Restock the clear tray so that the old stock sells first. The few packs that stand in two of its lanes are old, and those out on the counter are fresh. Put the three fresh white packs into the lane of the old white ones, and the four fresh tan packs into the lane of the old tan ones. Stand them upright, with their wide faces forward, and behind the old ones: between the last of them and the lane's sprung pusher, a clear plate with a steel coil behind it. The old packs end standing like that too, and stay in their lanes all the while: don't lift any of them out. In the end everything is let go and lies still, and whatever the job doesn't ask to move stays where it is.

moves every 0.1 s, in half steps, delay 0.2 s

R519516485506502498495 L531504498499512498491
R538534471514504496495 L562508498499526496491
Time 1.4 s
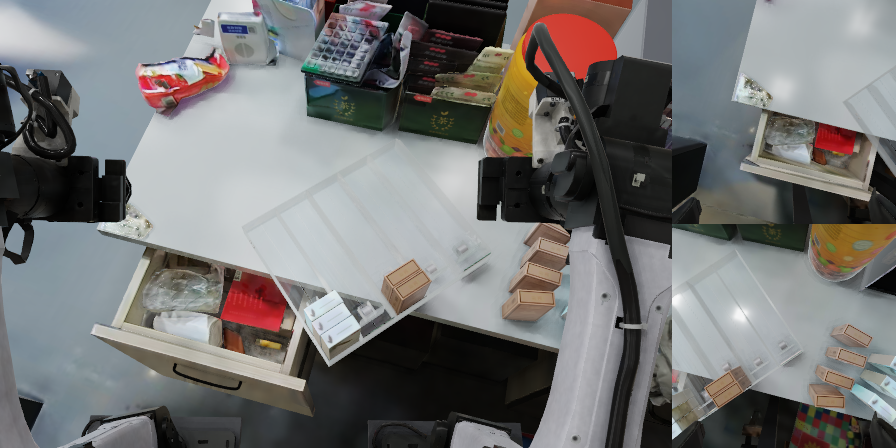C566 R553641321500589546600499501092 L428643321498589546600503499092

R538534465515502496500 L567506497499528496495
R522526467514496496494 L572510500498530494488
R511526480512492499494 L579516502498534492489
R509528487508492500500 L577518503498532492494
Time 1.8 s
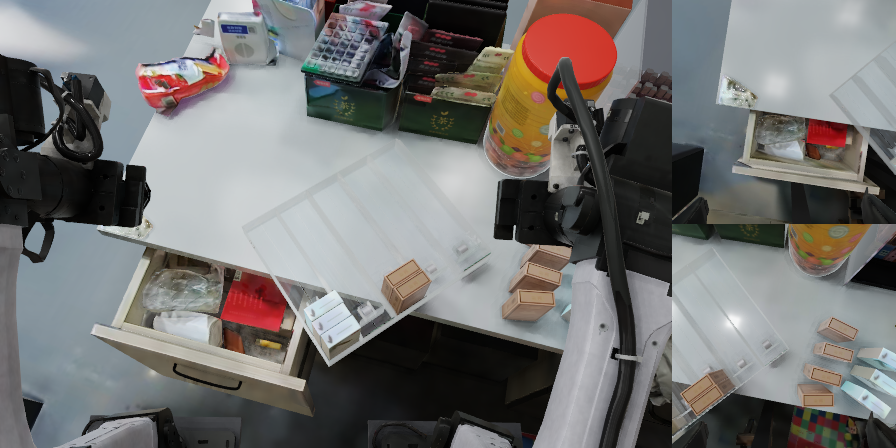C566 R560647318505586550600496495086 L435645321503590543599502489080

R507528488509492502500 L580520504498534492488
R509526487512494499500 L584522505497536490489
R507524488512494499500 L580524504497534490495
R507526486510494499493 L582528505496536491488
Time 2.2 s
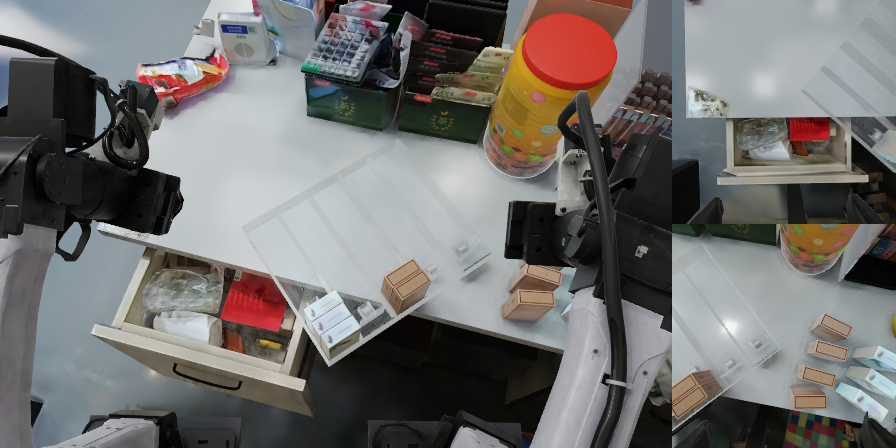C566 R563652315506584553600496495082 L447648321512591540596500472064

R507528488511494501493 L586530504496538491488
R506528490511494501500 L580528504496536491494
R504528491510492499500 L579532502496536491489
R506530490512492499500 L583534503496538491489
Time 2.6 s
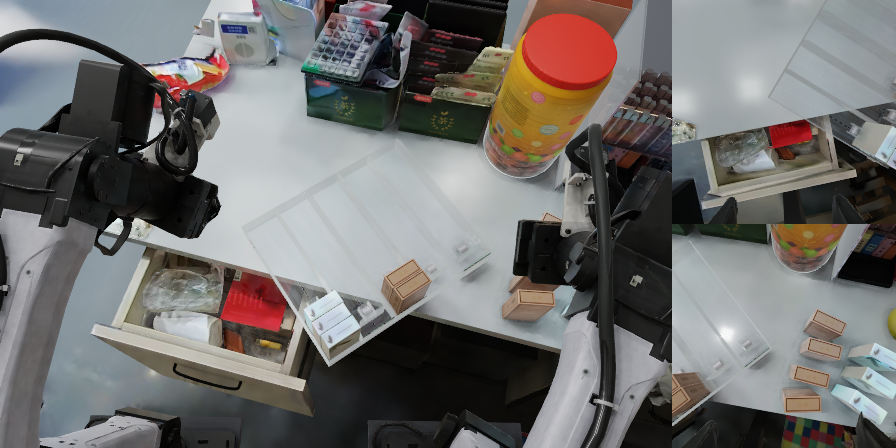C566 R567658312508582557600495494076 L460654322522592533589496454050

R504526491510494499500 L579532500496536491494
R504528493510494499494 L579536500494536491488
R505530495512494499494 L581538500493538489489
R502530493510494499500 L576536499495536489495
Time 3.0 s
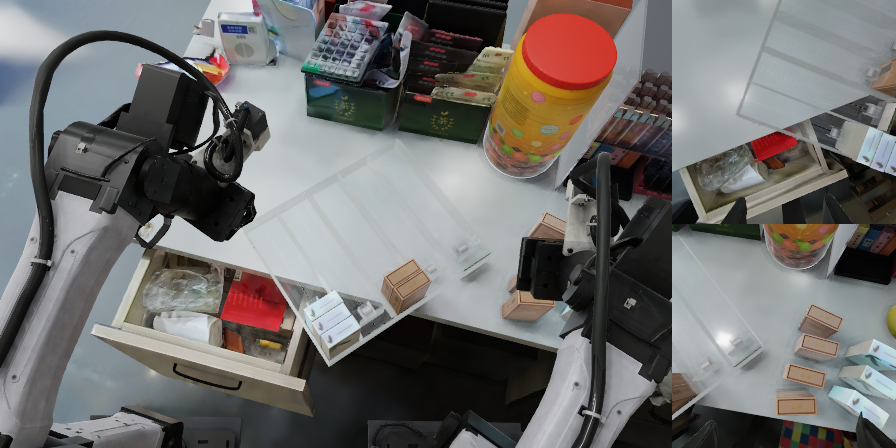C566 R569663311509580559600494493075 L470659323528592528581493441037

R500532494511494501500 L578538498493538489488
R503532495513494501500 L582538497495542489488
R500530494511494501500 L578534498495538489494
R500532494508492500500 L578536498497540488490
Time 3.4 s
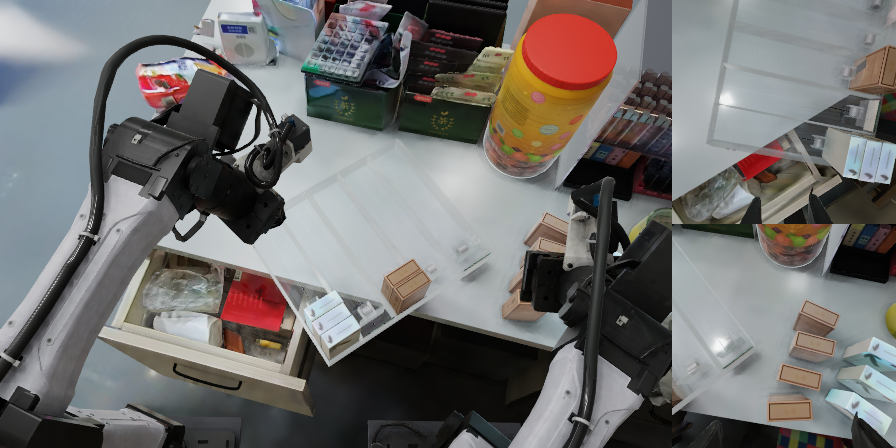C566 R571669310510578562599493492071 L481666324534592520569489429021

R501532496510492499500 L582534499497542488491
R499530496508494500500 L576532499497538488500
R497530497506494500500 L573540495496534491493
R499528498506494500500 L571540496497528490492
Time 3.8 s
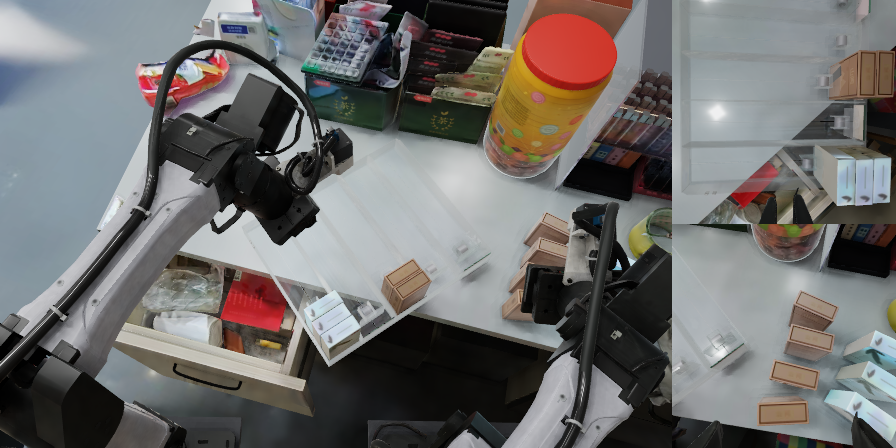C566 R573675308510576564599493492071 L492673325539591510555486417007

R499532498504494501500 L572548491496526491500
R499534498504494501500 L569558488494518493500
R498534499505494503500 L569566486493512496500
R497534497503494503500 L566566485493506496500
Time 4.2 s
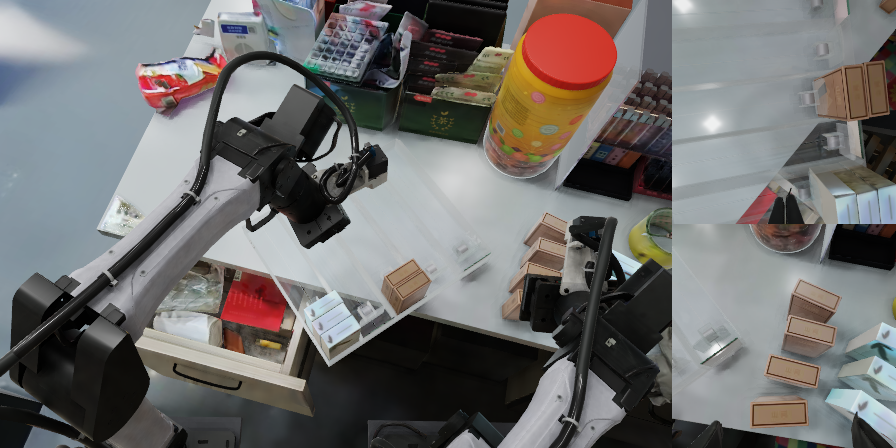C566 R574681308511576564599493492071 L502681326542591505543485411000

R496524499503494503500 L548546487493502498500
R494522502505494503500 L542550485493498498500
R495522503504494501500 L543552489
R492524502503494503500 L542558487494498500500
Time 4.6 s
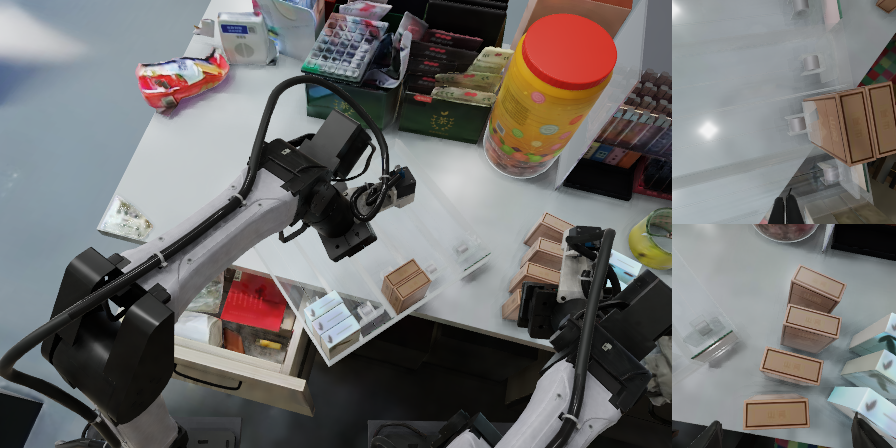C566 R575685307510576564599493493071 L511691325543590502538484409000

R494522500503494503500 L535558485492498502500
R494514502505496503500 L523538492494498502500
R494514502504496501500 L516530492
R492514502504496501500 L513528495
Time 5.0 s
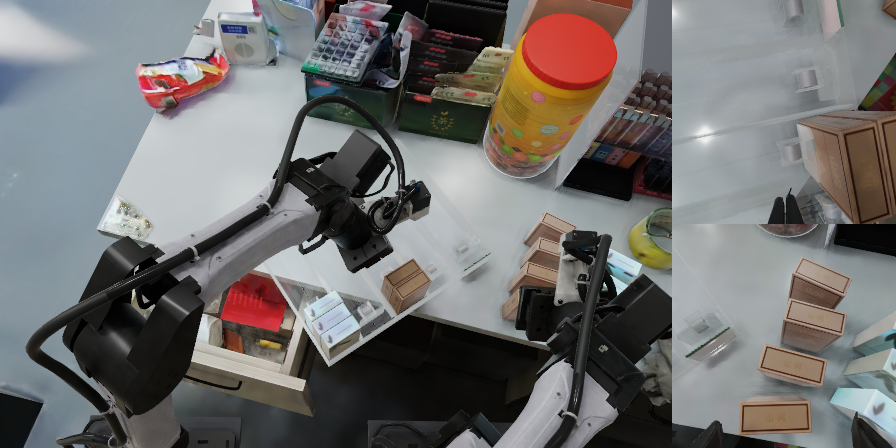C566 R575689307510576565600493493071 L517699323544590501538483409000

R492514502503496503500 L514532492
R492512502503496503500 L512532491496498501500
R494510502503496503500 L510528491
R492512502503496503500 L510524491
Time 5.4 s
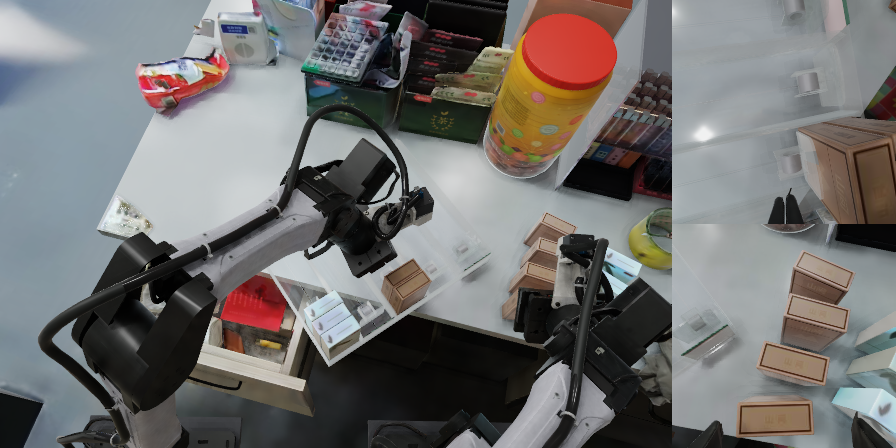C566 R575690307510576565600493493071 L518703323544590501539483409000

R492512502504494501500 L511524493
R492512502504494501500 L511526493
R492510502503496503500 L509520494
R494504502505496503500 L506514492
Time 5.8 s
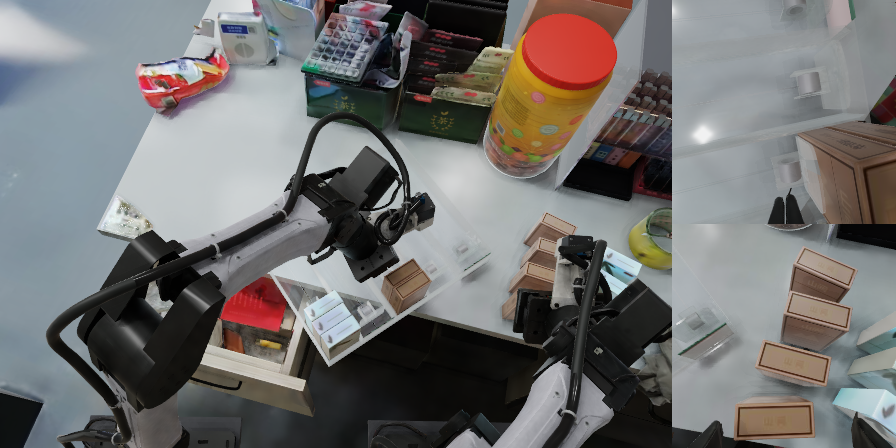C566 R575692307510576565600493493071 L519706323544590502539483410000

R494504502505496503500 L507510494
R494502502504496501500 L507508496
R492502502 L507506496
R492502502 L507506496
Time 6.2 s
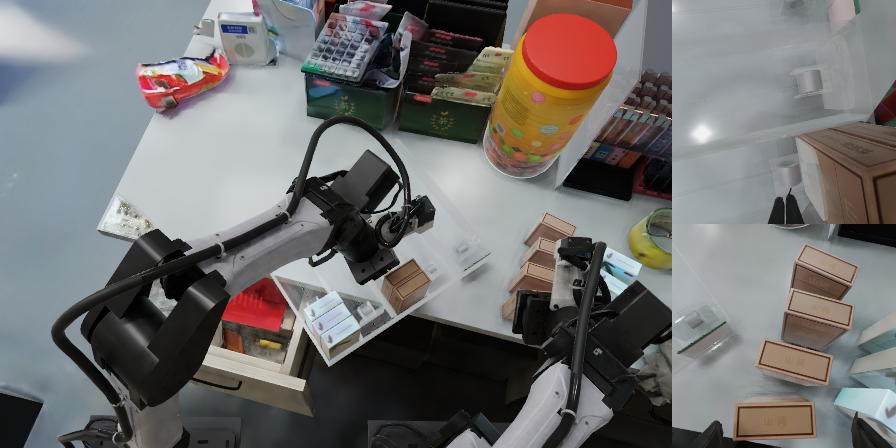C566 R575692307509576565600493494071 L519707322543590501539482410000

R494502502 L507506496
R495502503 L507506496
R495500503 L507506496
R492502502 L505506497
R492502502 L503504497
R492502502
R492502502
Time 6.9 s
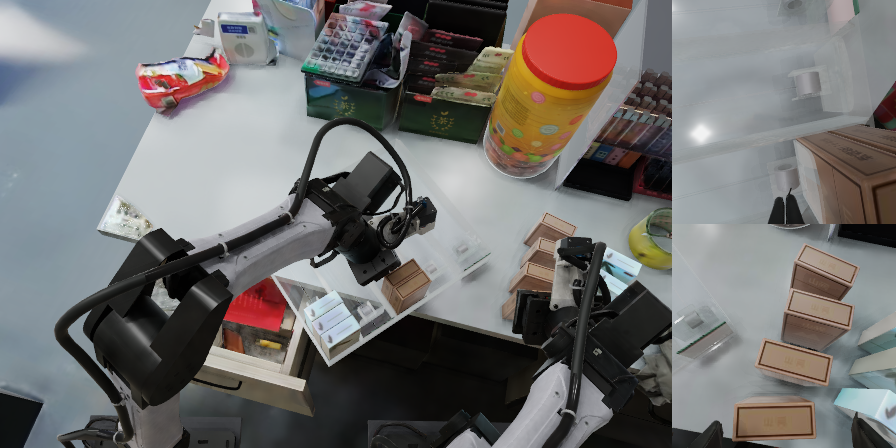C566 R575692307509576565600493494071 L520707322543590501539482410000

R492502502
R492502502
R492502502
R492502502
R495500503
R497496503
R499496502
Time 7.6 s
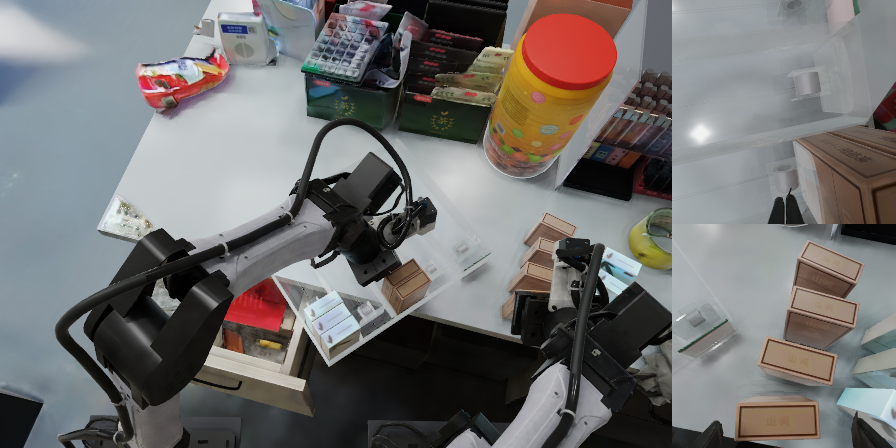C566 R575693307508576565600494494071 L520708322543590501540482410000

hold
hold
R499512502499500502500 L503506495498498501500
R497528503497500505500 L504512491496498501500
R494530502496500507500 L502522491495500503500
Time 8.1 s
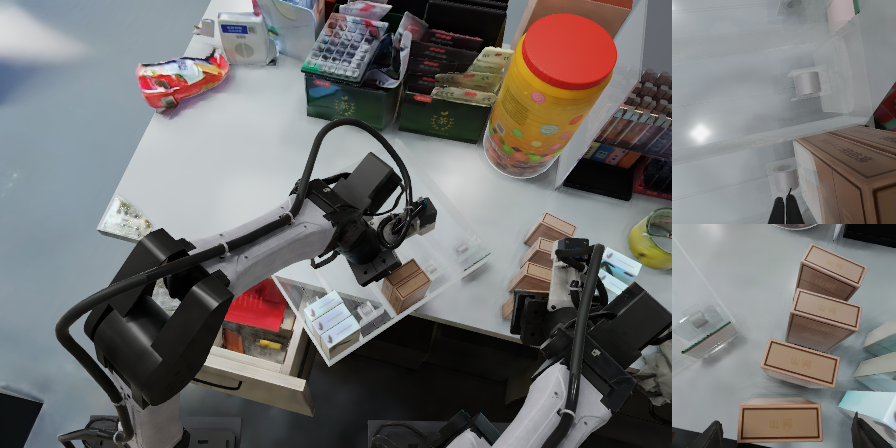C566 R575693307508575566600494495071 L520708322543590501540482410000

R493524498496502507500 L497526495493500506500
R498512501 L495530495493500506500
R498508501 L495530495493500506500
R498508501 L479544485489498513500
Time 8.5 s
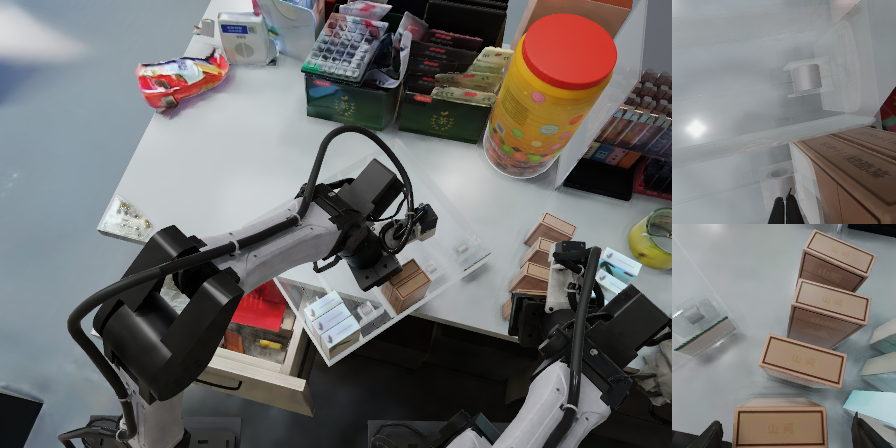C566 R575696307507576565600495495071 L520712320541591498540480411000

R498510499497502505500 L462566473483498523500
R498510499497502505500 L447588462479498530500
R498508501497502505500 L449586464481498530500
R496510501497502505500 L435586472479498532500
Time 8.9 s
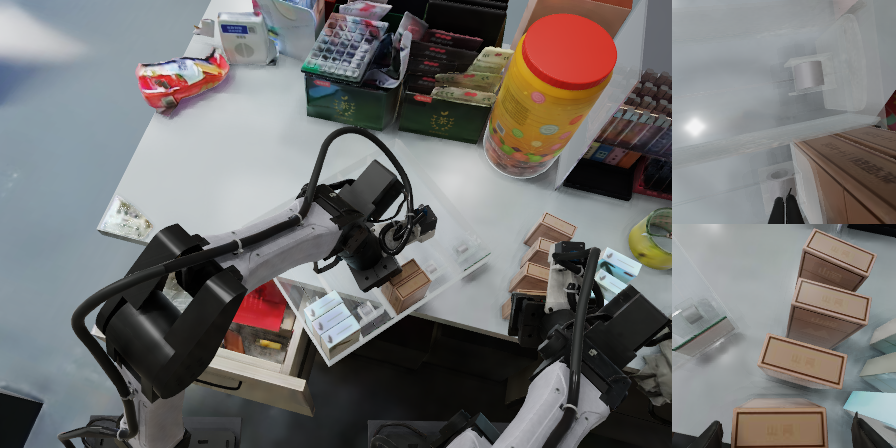C566 R575697307507576565600495495071 L520712320541591498540480411000

R498510501 L422588479479496537500
R498510501 L416588493478498535500
R498512499497502505500 L410586505480498534500
R498512499497502505500 L402588521484498535500
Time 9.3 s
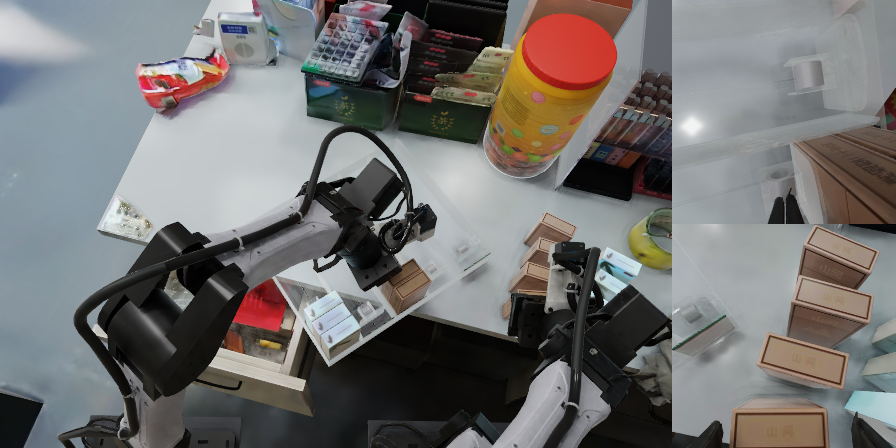C566 R575697307507576565600495495071 L520712320541591495540477411000

R496512499497502505500 L395588534489498536500
R496510499497502505500 L393588540491500536500
R498510499497502505500 L393588542491500536500
R498512501497502505500 L394588544491500536500
